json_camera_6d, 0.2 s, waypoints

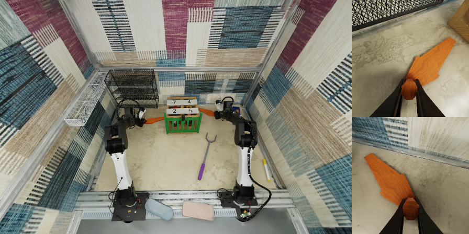R 344 -28 1144, -17 -7 98, 96 -23 16, 21. L -265 31 1112, 37 -1 93, 86 37 -34, 21. Camera 897, -2 -64 -77
{"right": {"position": [0.344, -0.028, 1.144], "rotation": [-0.213, -0.972, -0.102, 0.961, -0.227, 0.156], "gripper": 0.021}, "left": {"position": [-0.265, 0.031, 1.112], "rotation": [0.336, -0.930, -0.149, 0.865, 0.367, -0.343], "gripper": 0.021}}

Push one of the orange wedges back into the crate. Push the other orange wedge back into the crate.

{"right": {"position": [0.345, -0.029, 1.140], "rotation": [-0.223, -0.969, -0.103, 0.957, -0.238, 0.165], "gripper": 0.000}, "left": {"position": [-0.265, 0.032, 1.109], "rotation": [0.334, -0.930, -0.152, 0.866, 0.367, -0.340], "gripper": 0.000}}
